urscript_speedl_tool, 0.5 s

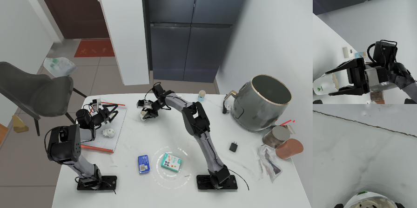R -104 933 563, -74 65 -15, -17 3 99, 50. L -256 820 533, 77 9 63, 21 -97 -13, 81. Camera 980, -2 82 57, 100 3 0

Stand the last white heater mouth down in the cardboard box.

speedl(in_tool([0.122, 0.103, -0.005, -0.18, 0.62, 1.05]), a=5) # right
rq_move(231) # right
speedl(in_tool([0.000, 0.000, 0.000, 0.00, 0.00, 0.00]), a=5) # left
rq_move(29) # left
